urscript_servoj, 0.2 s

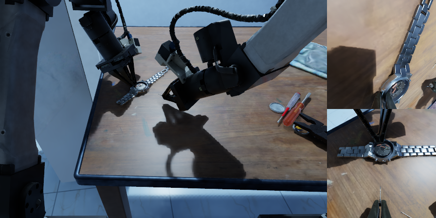R joints 30 103 37 23 -18 -13, 328 21 25, 46 63 -63, 79 -61 -3, 5. L joints -5 133 101 -68 29 17, 396 117 18, -18 -47 -86, -28 -82 50, 8. Camera -107 37 377, 74 -1 -67, -1 -100 1
servoj([0.5207, 1.7921, 0.6537, 0.4073, -0.3209, -0.2315]) # right
rq_move(241) # right
servoj([-0.0794, 2.3131, 1.7631, -1.1813, 0.5028, 0.2949]) # left
rq_move(233) # left

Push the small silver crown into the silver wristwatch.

servoj([0.5432, 1.8508, 0.6728, 0.4882, -0.2653, -0.2055]) # right
rq_move(255) # right
rq_move(249) # left
